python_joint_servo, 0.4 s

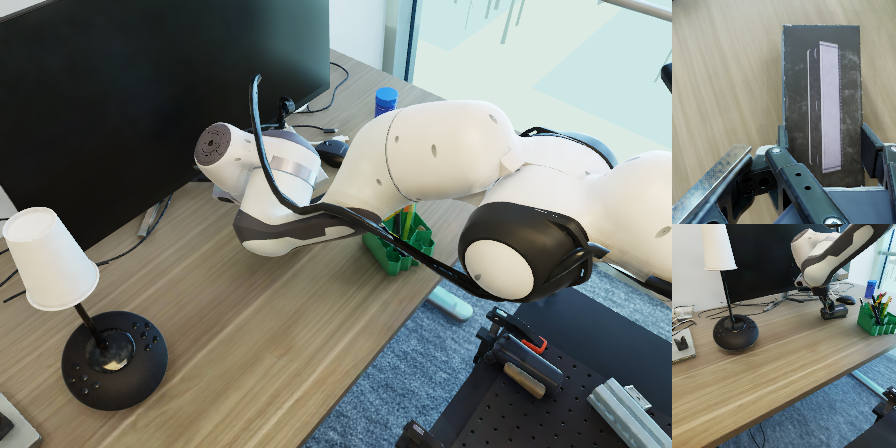R joints 2 71 4 -53 -37 117 -48, 769 -48 37, 0 -47 -88, -95 28 -15, 52. Camera 232 436 842, 44 -49 -75, -74 -67 0
arm.servo_j([0.041, 1.246, 0.061, -0.926, -0.644, 2.050, -0.843])
arm.gripper.move(0.052)

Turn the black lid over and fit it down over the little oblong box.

arm.servo_j([0.003, 1.309, 0.098, -0.822, -0.576, 2.008, -0.944])
arm.gripper.move(0.040)
